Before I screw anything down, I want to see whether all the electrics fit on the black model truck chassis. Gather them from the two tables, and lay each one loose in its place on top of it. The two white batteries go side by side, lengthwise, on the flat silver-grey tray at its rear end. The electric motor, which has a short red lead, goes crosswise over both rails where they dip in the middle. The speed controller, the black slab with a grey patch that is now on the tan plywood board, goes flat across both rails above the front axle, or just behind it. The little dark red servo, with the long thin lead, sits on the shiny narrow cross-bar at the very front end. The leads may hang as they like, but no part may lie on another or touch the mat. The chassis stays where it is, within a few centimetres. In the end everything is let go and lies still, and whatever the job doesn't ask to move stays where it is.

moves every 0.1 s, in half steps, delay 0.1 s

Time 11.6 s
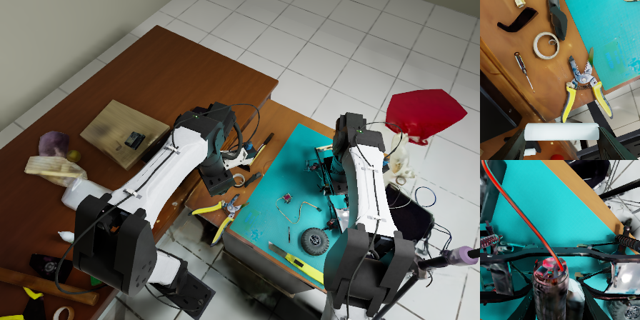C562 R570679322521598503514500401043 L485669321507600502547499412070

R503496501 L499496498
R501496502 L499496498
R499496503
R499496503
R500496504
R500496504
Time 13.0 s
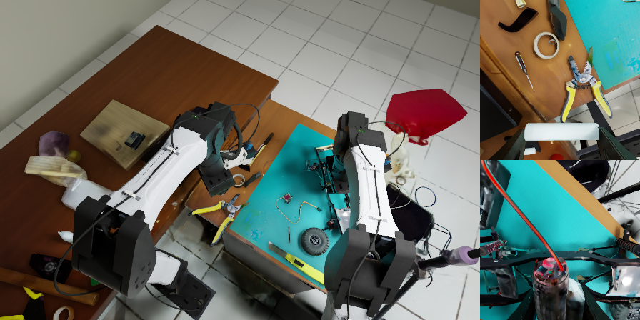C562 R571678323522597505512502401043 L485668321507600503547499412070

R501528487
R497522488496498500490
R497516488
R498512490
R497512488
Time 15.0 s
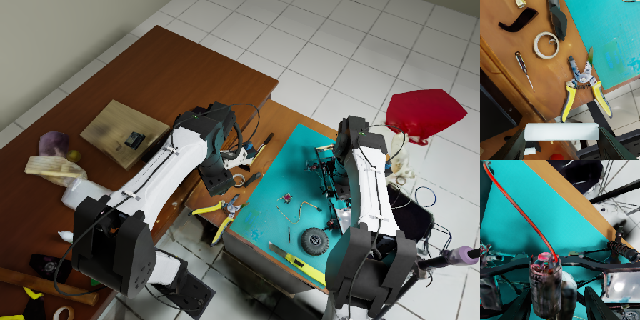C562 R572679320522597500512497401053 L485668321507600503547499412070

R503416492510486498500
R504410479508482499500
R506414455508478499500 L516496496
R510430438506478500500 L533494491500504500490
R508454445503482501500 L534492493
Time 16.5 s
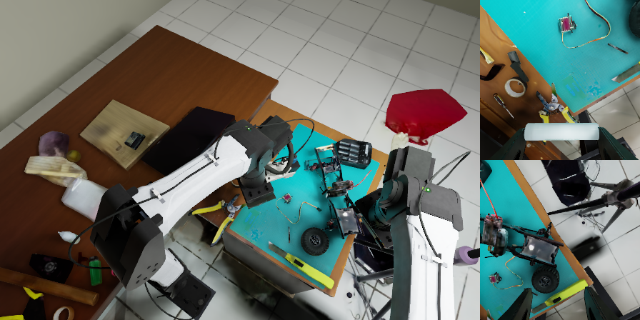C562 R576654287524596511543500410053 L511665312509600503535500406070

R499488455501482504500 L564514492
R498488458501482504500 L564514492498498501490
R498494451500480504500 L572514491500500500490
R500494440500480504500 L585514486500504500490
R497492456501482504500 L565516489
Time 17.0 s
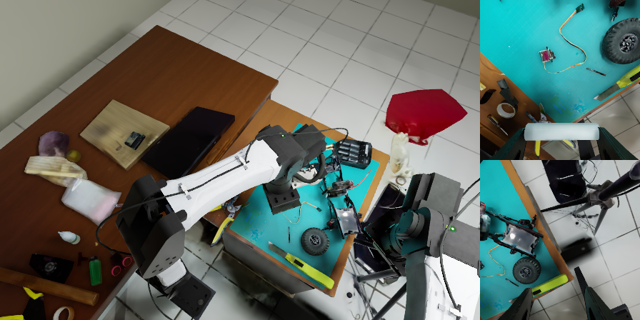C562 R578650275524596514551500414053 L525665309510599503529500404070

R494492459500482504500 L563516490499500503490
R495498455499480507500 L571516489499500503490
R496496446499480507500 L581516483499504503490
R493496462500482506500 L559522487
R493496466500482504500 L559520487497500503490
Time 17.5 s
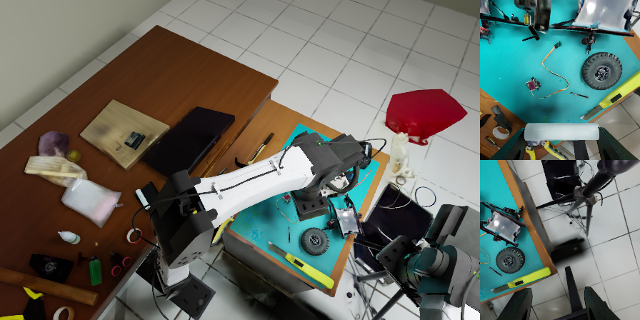C562 R580647264525595517558499419053 L541664305513599503524500403070

R492498464499482507500 L566518487497502503490
R496498457499482507500 L581520483499504503490
R495498472500484506500 L561524484
R492500480502484506500 L559530485498502505490
R491502482501486508500 L558530490498502505490
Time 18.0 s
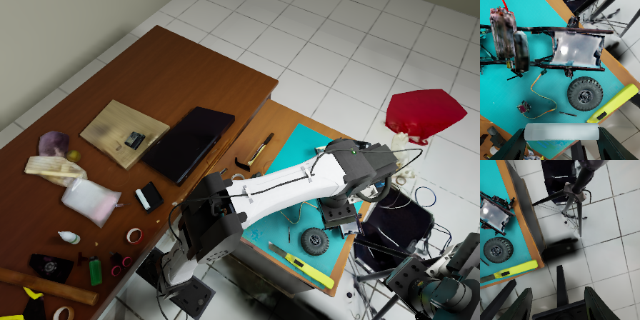C562 R581645255525595518564498423053 L555664301514599502519500402070

R491502482501488508500 L565534489500504504490
R493502488501490508500 L553538487499502507490
R491504495501492508500 L536534492499500507490
R490506497501492508500 L523540499
R490504497501494508500 L514544503500498504490
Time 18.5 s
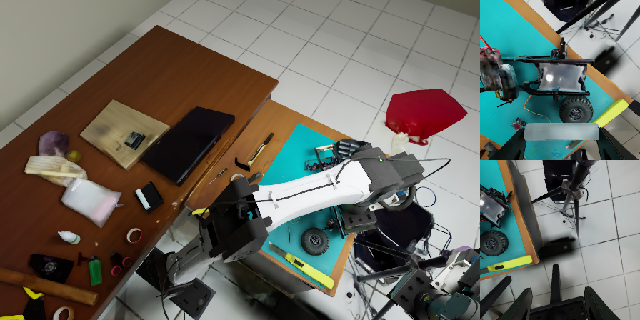C562 R581644251524595519568497427053 L565666298514599502515500401070

R491504495501494508500 L512550504
R492504497503496507500 L511554500499500507490
R493504499503496507500 L504560499497500510490
R491504499503496507500 L501564497498500512490
R491504499502496510500 L499566498498500512490
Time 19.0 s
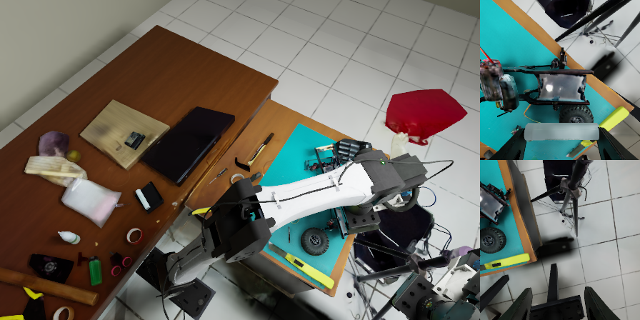C562 R581644249524595519569497428053 L568667298518598503515500401070

R491506499502496510500 L499566498496500512490
R493504503504496509500 L497562499496500512490
R492504507503496507500 L495556498496500512490
R492504507503498507500 L493550499498500512490
R492504507503498507500 L493548499498500512490
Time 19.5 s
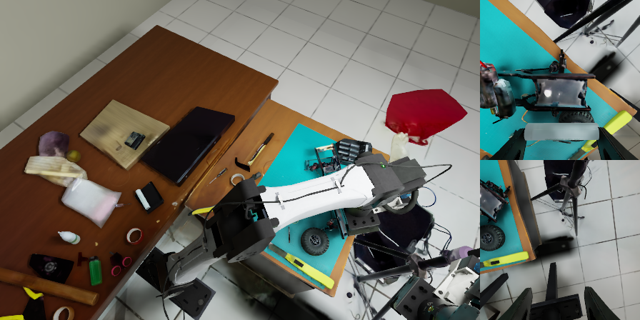C562 R581644248524595519570497429053 L569669298517598503514500401070

R492504507503498507500 L493548499498500512490
R492504507503498507500 L494548500498500512490
R495504504 L494540500497500510490
R499504503 L496526500498500505490
L498508501
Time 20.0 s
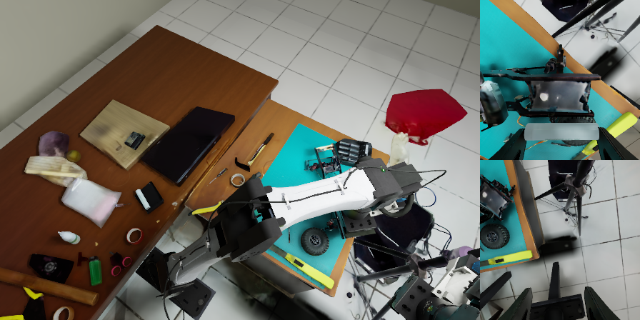C562 R580644249521595521571500429053 L568675297513599502514500401070

hold
hold
hold
hold
hold
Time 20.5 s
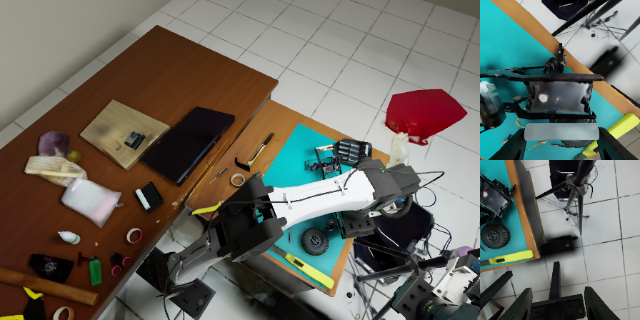C562 R580644249520596521571501429053 L568676297512599502514500401070

hold
L507506501500500500504
L513514501501500497500
L513520501501500497490
L506528500
L499526496
L497522497
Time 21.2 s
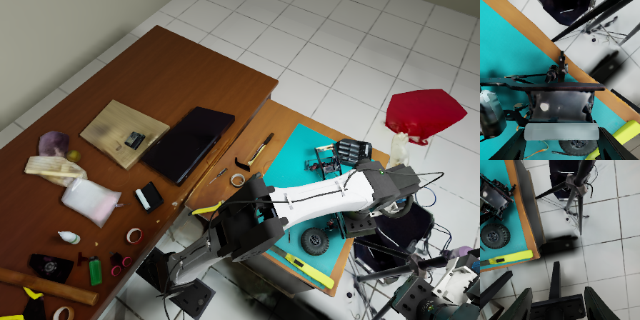C562 R580644249520596521571501429053 L570677298515599502514500401070

L499516496
L499512498
L499510498
L501510497
L501510497
L499508498
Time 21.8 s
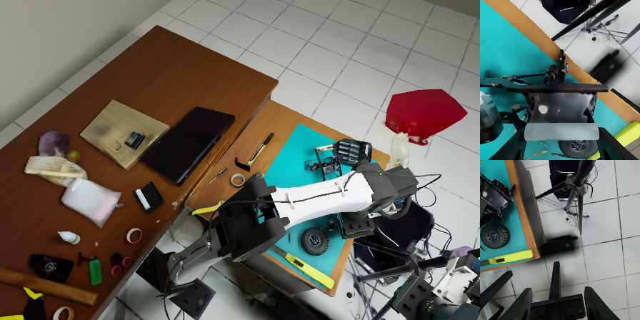C562 R580644249520596521571501429053 L570679298514599502514500401070

L499506498499500503514
L499502498500500500509
hold
hold
hold
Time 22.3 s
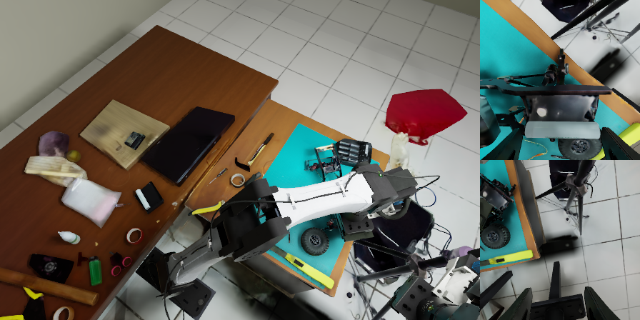C562 R580644249520596521571501429053 L570680298514599502514500401079

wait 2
L500486500
L502476499
L500458500
L501440504501498497500
L491432510502496495500
L477434512501494493500
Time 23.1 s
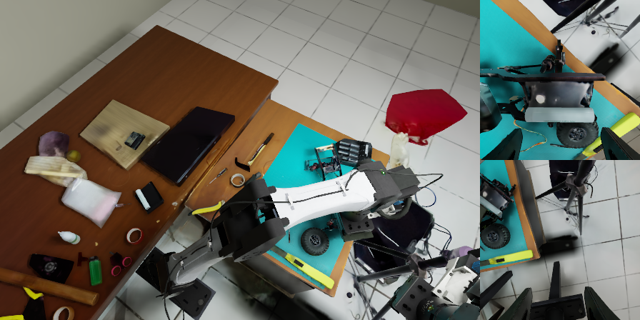C562 R580644249520596521571501429053 L568677297510599501514499401079

L448442516501490493500
L428438518501490493500
L442442523503490490500
L442454527503490490500
L432470525501490493500
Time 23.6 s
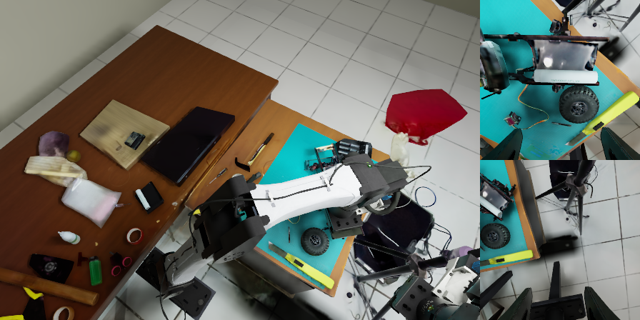C562 R580644249520596521571501429053 L558671297509600501517499401079

L427476523500492496500
L426470525501492493500
L423468524503492492500
L415470523501494493500
L443472519501496493500
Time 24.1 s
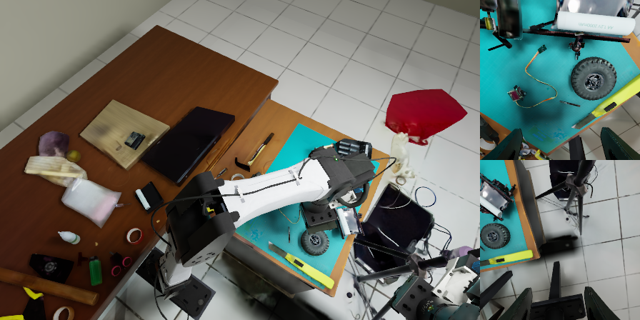C562 R580644249520596521571501429053 L542671300507600501524499403079

L443476519501496493500
L433480516501496493500
L415480519500494496500
L438474518501496493500
L440476517501498493500
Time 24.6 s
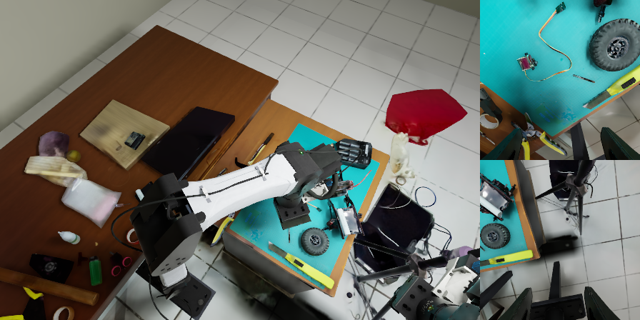C562 R580644249520596521571501429053 L528670303507600501529499404079

L429484516500498494500
L416484516500496494500
L438480512501498493500
L440480511501498493500
L431486510500498494500
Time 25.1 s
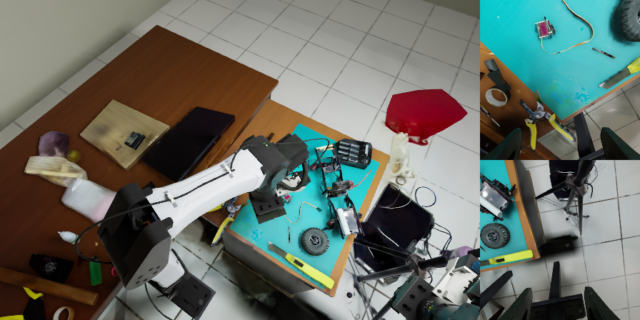C562 R580644249520596521571501429053 L514670306506600502533500405079

L415486513500496496500
L436484508
L436486506500500494500
L428490507499498496500
L415490508
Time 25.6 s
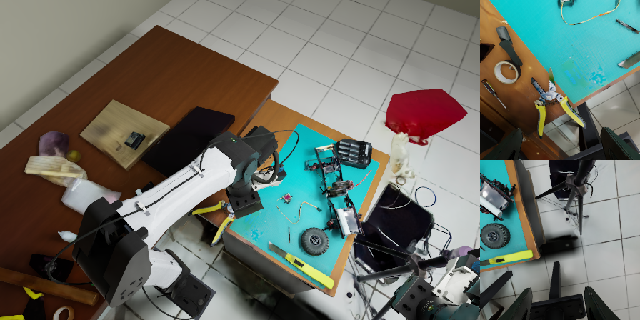C562 R580644249520596521571501429053 L499669309506600502538500407079

L438486506500500496500
L438488506
L431490506500500494500
L419490507499498496500
L441490502
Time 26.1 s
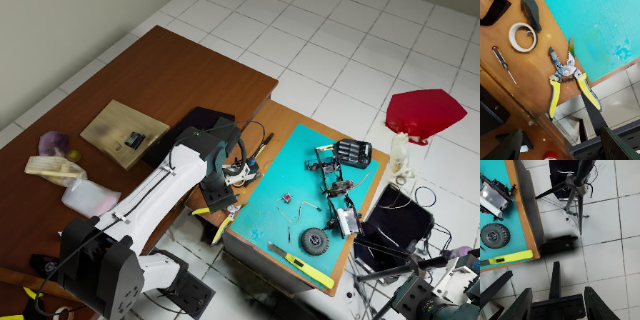C562 R580644249520596521571501429053 L483669312505600502543499410079

L441490502500504496500
L431490504502502495500
L419490507502500495500
L441490502502504495500
L442492501500506496500
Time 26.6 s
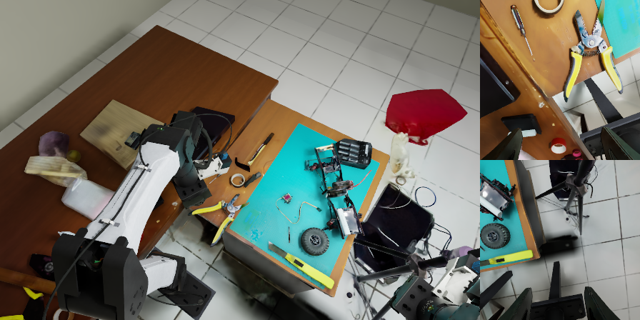C562 R580644249520596521571501429053 L468669315505600502548500412079

L434492503500504496500
L421492508500500496500
L442492506
L444490510502504495500
L435488515505502496500
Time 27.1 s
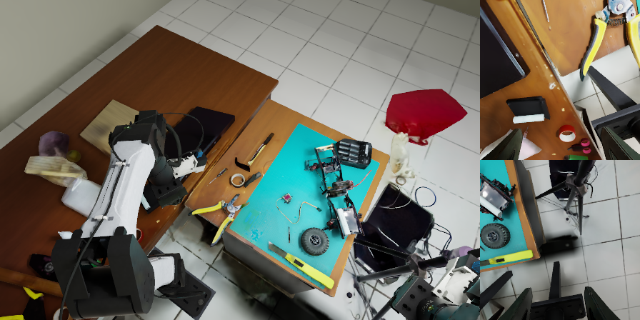C562 R580644249520596521571501429053 L454670316504600500551498414079

L420486521505500496500
L442484521506504498500
L442494521506504498500
L435504522508502499500
L420514526508498499500
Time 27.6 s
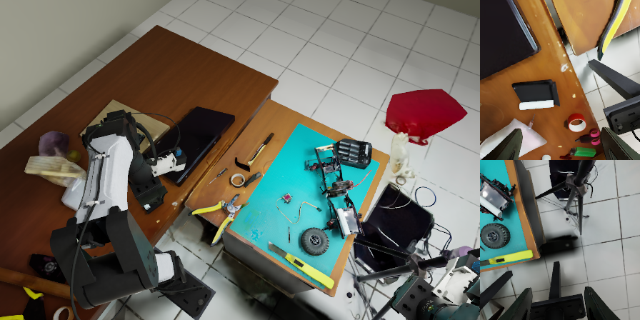C562 R580644249520596521571501429053 L441671317505600498554496416079

L440506522506500500500
L452522519506502500500
L459532521509500501500
L462544513
L473548498499498496500
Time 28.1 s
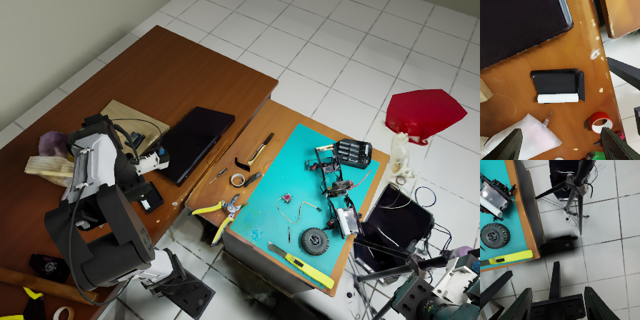C562 R580644249520596521571501429053 L429678321503600503556500417079

L484530493
L491524495
L492522497501498497500
L494526496
L495524493
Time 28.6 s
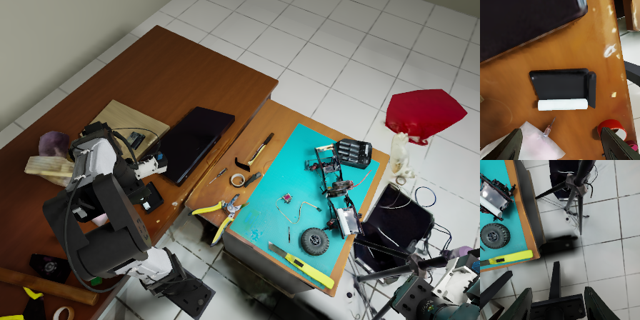C562 R580644249520596521571501429053 L427685321504600502557500418079

L496520495
L496518495499496498500
L496518495
L494518496
L496514495
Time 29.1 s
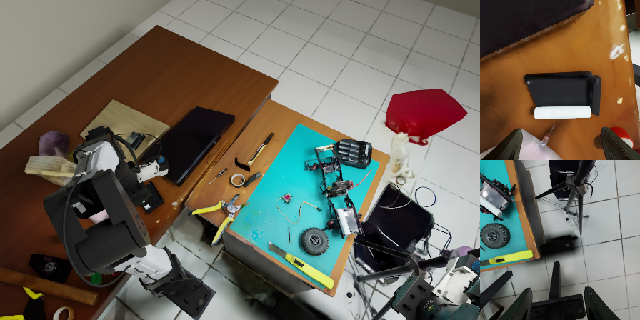C562 R580644249520596521571501429053 L426689321504600502557499418079

L496508495
L496502495
L495500498
L495500498
L495502498
L497500497
hold
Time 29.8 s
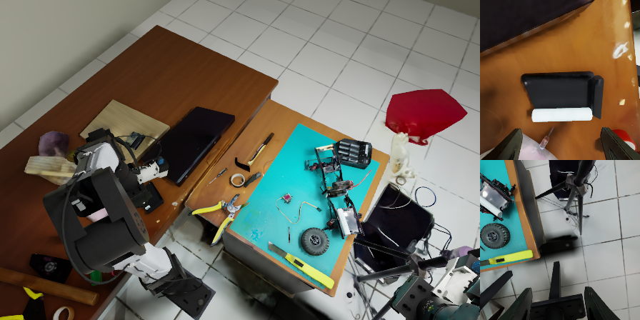C562 R580644249520596521571501429053 L426690321504600501558499418079

hold
hold
hold
L499520503
L496542501
L499544496
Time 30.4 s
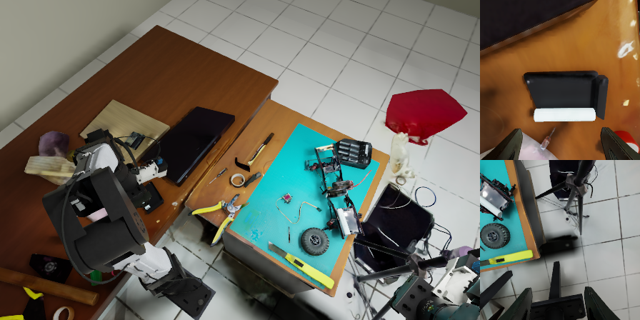C562 R580644249520596521571501429053 L425692321503600503559500419079

L503532492
L504512499
L503504501
hold
hold
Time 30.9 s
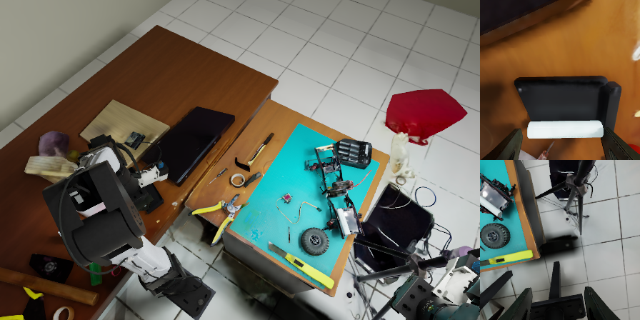C562 R580644249520596521571501429053 L425697321504600502559499419079

hold
hold
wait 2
L500500500500500500484
L500500500500500500484
L500500500500500500492
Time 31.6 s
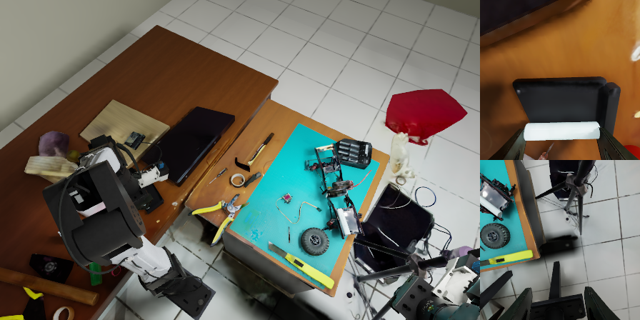C562 R580644249520596521571501429053 L425697321505600502559499419070

L500500500500500500493
L500500500500500500493
L500500500500500500494
L500480500
L500460500
L501428504503504501490
L495400515508506503490
L500370526516510507504
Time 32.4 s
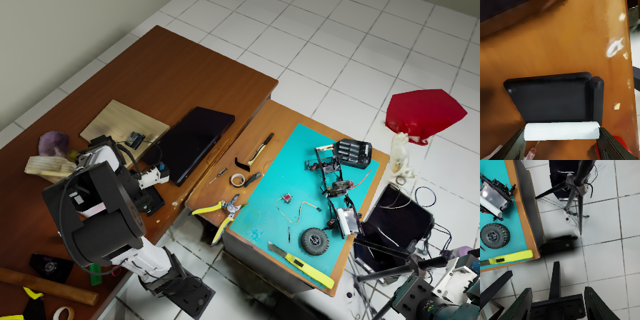C562 R580644249520596521571501429053 L427693317508600495558492419070

L510356526517512506500
L533380519516510507500
L555406519516510507500
L566428510512508504500
L573446505512504502500
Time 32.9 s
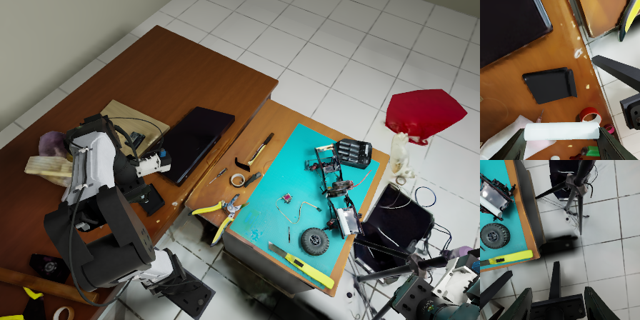C562 R580644249520596521571501429053 L434674318508600497551494414070

L578460506512502504500
L584472499510500503500
L561482491504496500500
L561488486502494499500
L571490484502496499500
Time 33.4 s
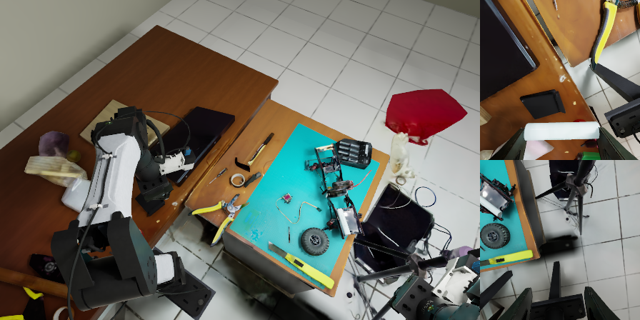C562 R580644249520596521571501429053 L448669318507600501545498411070

L586490483504498499500
L561488484504494499490
L561488484504492499504
L569488483502494499500
L583488482502498499500
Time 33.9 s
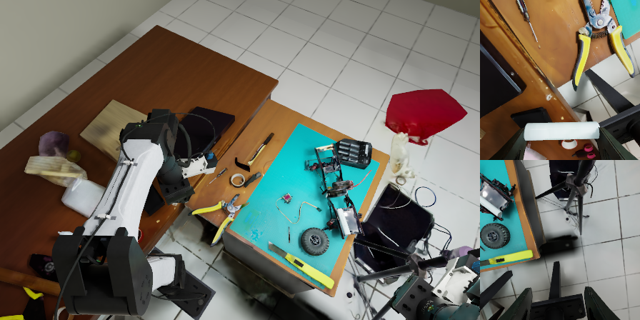C562 R580644249520596521571501429053 L463669316507600500541497409070

L557490486504494499490
L558490488504492499490
L566490487504494499504
L583488486506498498500
L560488493506494498500
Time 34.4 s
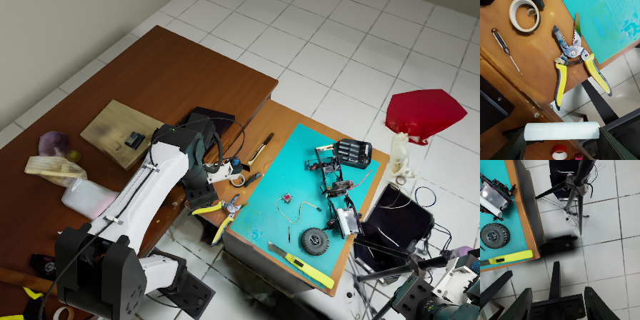C562 R580644249520596521571501429054 L477669312508600499536496407070

L561488497506492498500
L570488498504494499500
L585486498506498498500
L563480507507494497500
L566478508509494496500
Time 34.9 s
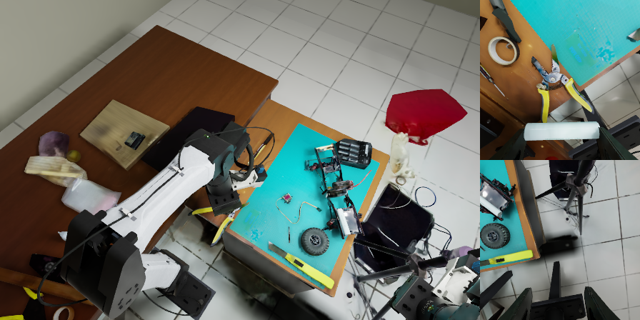C562 R580644249520596521571501429054 L491671309507600497533495406070

L576478506509496496500
L591478502509498496500
L567480506509494496500
L567478506509494496500
L575478504509496496500
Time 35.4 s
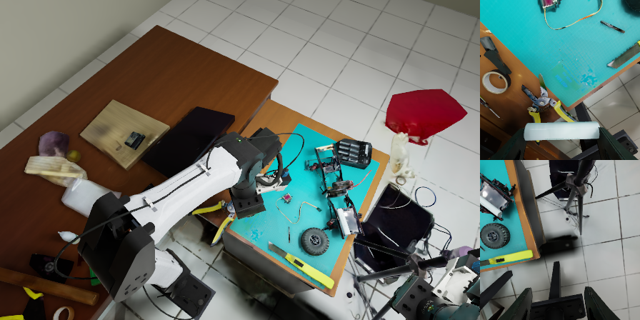C562 R580644249520596521571501429054 L505670307508600497530495405070

L592478504509500496500
L567480506509498496500
L567480506509496496500
L575478504511498496500
L593478501511500496500
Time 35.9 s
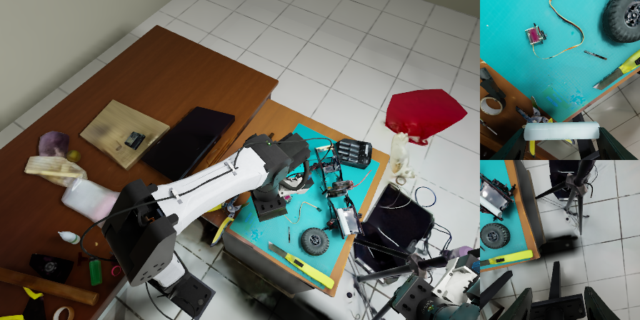C562 R580644249520596521571501429054 L518670305509600498527495404070

L569480505509498496500
L571480504509498496500
L577478504509498494500
L592478498509502494500
L566480499507500497500
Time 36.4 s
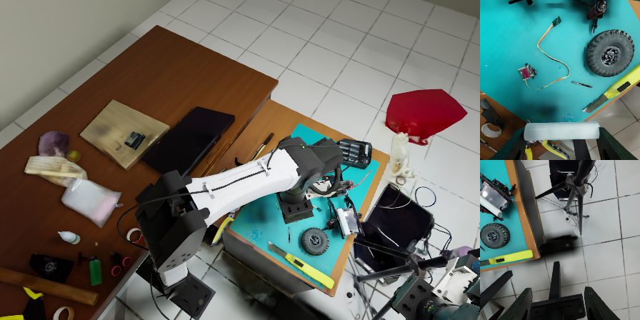C562 R580644249520596521571501429054 L534670304510599499524496403070

L566480497507500497500
L574478496507500497500
L590480494509502496500
L566484497507500497490
L566484497507500497504
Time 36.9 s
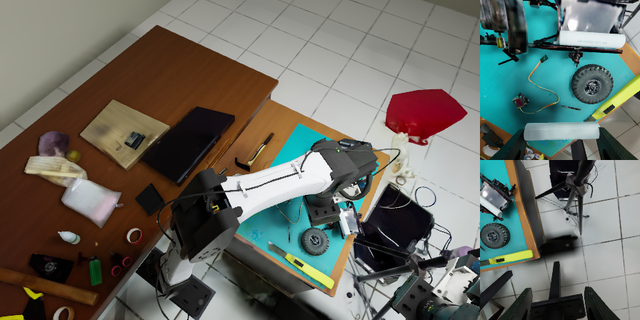C562 R580644249520596521571501429054 L549670302511599498519496402070

L573478499509500496500
L587478496509502494490
L584488490509502494490
L577492493509502494504
L567494495509500494500
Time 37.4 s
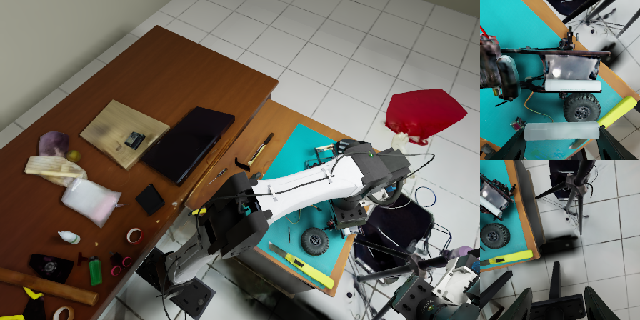C562 R580644249520596521571501429054 L563670300512599499516497401070

L557492497509500494490
L538488498509498494490
L526496500507498497504
L520500501507498497500
L518506501508498499490
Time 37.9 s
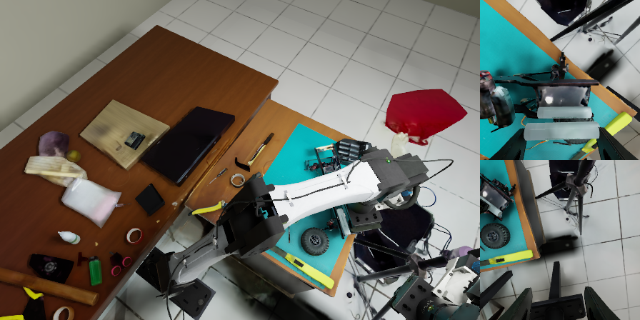C562 R580644249520596521571501429054 L571672299514599499514497401070

L518506501508498499490
L517508500506498500504
L520508501506498500500
L520504501507498497490
L522500500507498497490
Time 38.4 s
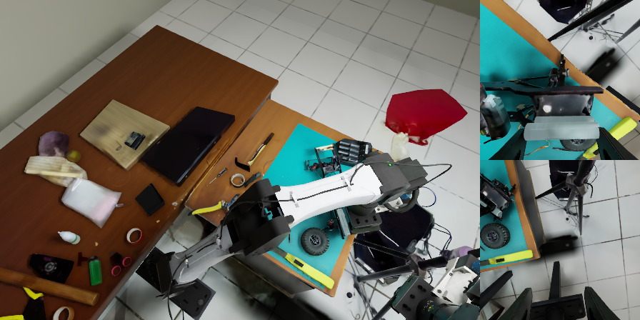C562 R580644249520596521571501429054 L572676299512599499513497401070

L517492500507498497504
L513492501507498497500
L510490503507498497490
L510488503507498497490
L510488503507498497504
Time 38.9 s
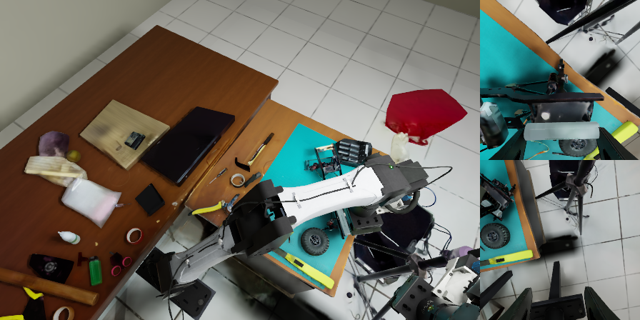C562 R580644249520596521571501429054 L573677299512599499513497401070

L510486503507498497500
L510488503506498498490
L507490501
L503496501502498499504
L498504501
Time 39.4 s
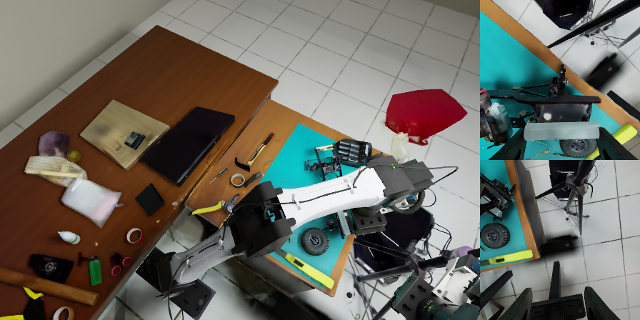C562 R580644249520596521571501429054 L575675299515599502514500401070

L497504499499500503490
L497504499
L499502498500500500504
hold
L500496500499500498490
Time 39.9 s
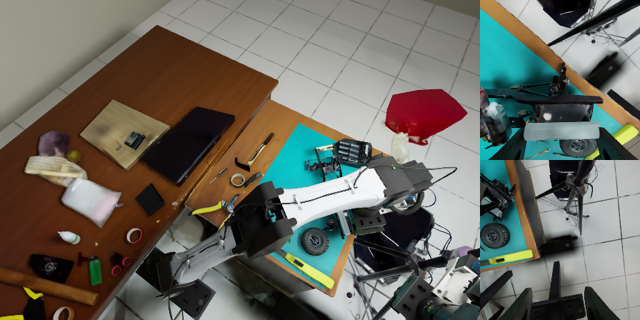C562 R580644249520596521571501429054 L575676299513599502514500401070

hold
L498496501500500500504
hold
L498498501500500500490
hold
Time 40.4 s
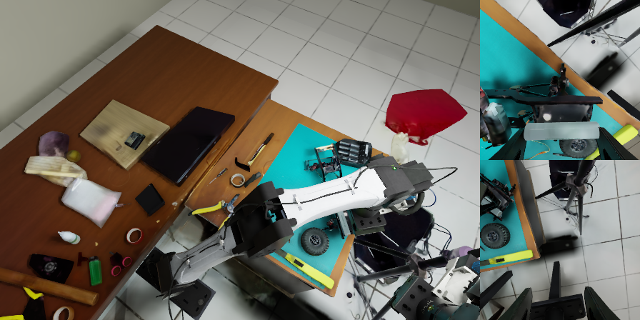C562 R580644249520596521571501429054 L575676299513599502514500401070

L500512496500500500504
L501526493
L498526490499500503490
L494510491
L498500494500500500504
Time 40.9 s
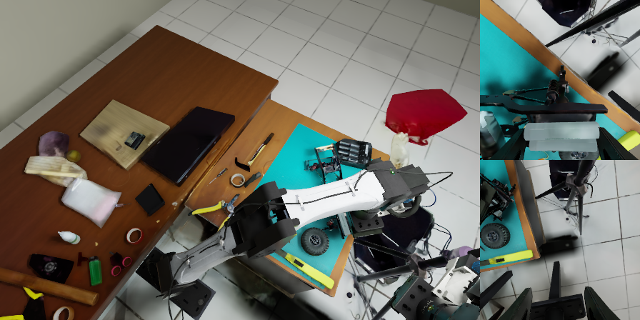C562 R580644249520596521571501429054 L575679299513599502514500401070

hold
L499500496500500500490
L499498496
L499498496500500500504
hold
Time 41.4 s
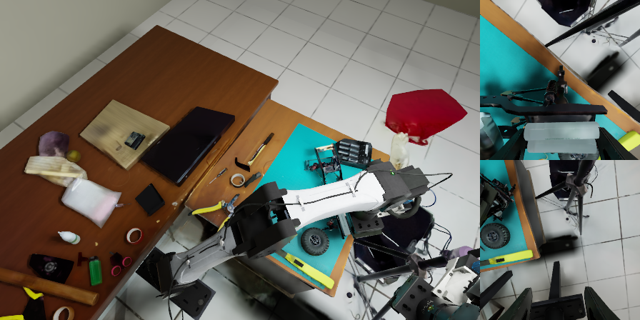C562 R580644249520596521571501429054 L575680298512599501514500401070

L499496498501500497514
L500494500501500497508
L497494499
L500488500
L500488500
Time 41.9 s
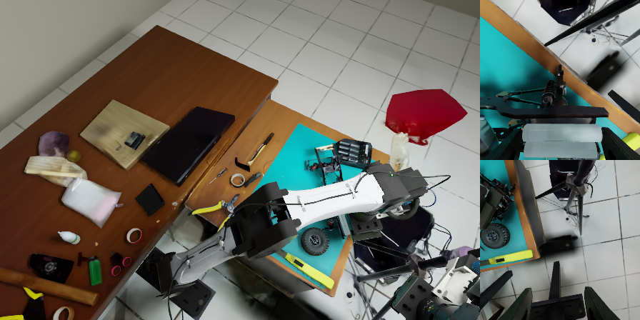C562 R580644249520596521571501429054 L575681298512599501514500401078

L500490500
L501494502
L500488500
L500482500501500497500
L498464501
